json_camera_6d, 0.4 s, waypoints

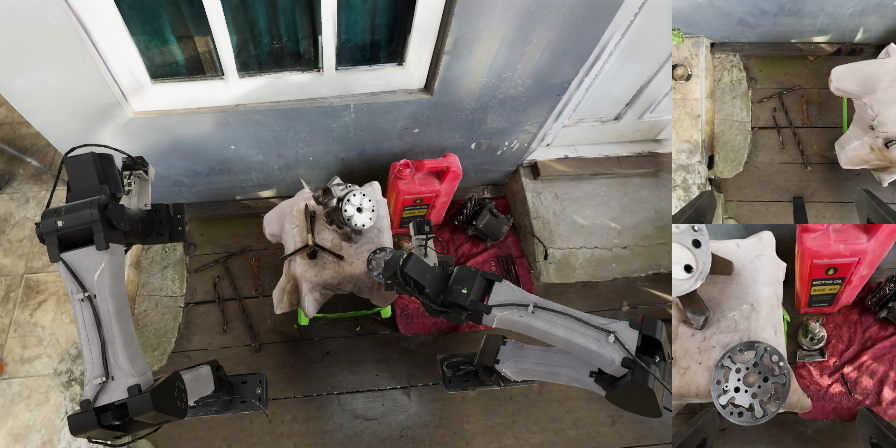R 161 82 838, -6 -25 97, 100 -5 5, 92. L -330 2 732, -3 0 100, 100 -8 3, 92. Camera 862, -2 -47 -88
{"right": {"position": [0.161, 0.082, 0.838], "rotation": [-0.033, -0.967, -0.252, 0.998, -0.047, 0.051], "gripper": 0.092}, "left": {"position": [-0.330, 0.002, 0.732], "rotation": [-0.084, -0.996, -0.002, 0.996, -0.084, 0.031], "gripper": 0.092}}

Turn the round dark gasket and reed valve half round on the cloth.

{"right": {"position": [0.116, 0.102, 0.883], "rotation": [0.056, -0.917, -0.395, 0.998, 0.042, 0.045], "gripper": 0.092}, "left": {"position": [-0.330, 0.002, 0.732], "rotation": [-0.084, -0.996, -0.002, 0.996, -0.084, 0.031], "gripper": 0.092}}
